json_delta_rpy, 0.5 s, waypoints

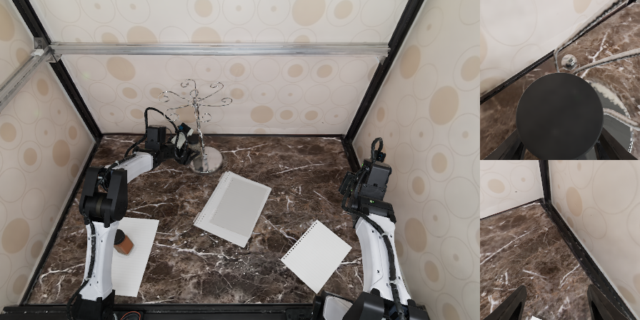R 333 -441 222, 70 -39 -60, -49 -87 0, 65. L 606 119 76, 59 -62 -52, -72 -70 0, 68. Camera -124 -57 886, 64 -2 -77, -1 -100 1

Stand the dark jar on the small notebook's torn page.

{"right": {"position": {"x": -0.2, "y": 0.0, "z": -0.1}, "rotation": {"roll": 0.0, "pitch": 0.1, "yaw": 0.0}}, "left": {"position": {"x": 10.3, "y": -8.2, "z": 1.8}, "rotation": {"roll": 0.0, "pitch": 0.4, "yaw": 0.3}}}
